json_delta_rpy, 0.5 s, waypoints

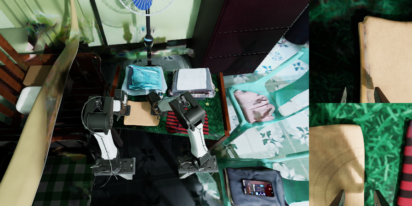R 343 -31 27, 32 -5 -95, -12 -99 1, 39. L 351 199 34, 33 -3 -94, -10 -99 0, 37. Camera -139 17 1029, 48 -2 -88, -3 -100 0

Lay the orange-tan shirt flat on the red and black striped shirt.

{"right": {"position": {"x": 0.5, "y": 0.1, "z": -1.1}, "rotation": {"roll": 0.1, "pitch": -0.1, "yaw": 0.0}, "grip": 0.42}, "left": {"position": {"x": 2.8, "y": -0.5, "z": -4.1}, "rotation": {"roll": -0.1, "pitch": -0.1, "yaw": 0.0}, "grip": 0.40}}
